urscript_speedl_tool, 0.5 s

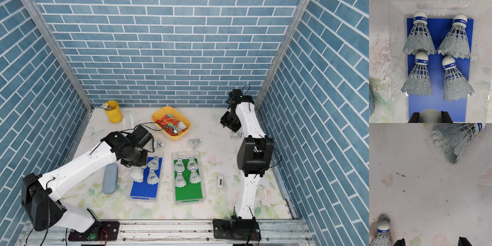R 247 733 576, 0 98 19, 77 12 -63, 48. L -195 714 369, 1 96 28, 100 0 -4, 18. Camera 881, 1 77 64, 100 -1 0

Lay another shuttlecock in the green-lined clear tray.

speedl(in_tool([0.170, 0.068, 0.069, -0.12, 0.10, 1.39]), a=5) # right
rq_move(123) # right
speedl(in_tool([-0.102, 0.030, 0.046, -0.01, 0.09, 0.00]), a=5) # left
rq_move(207) # left
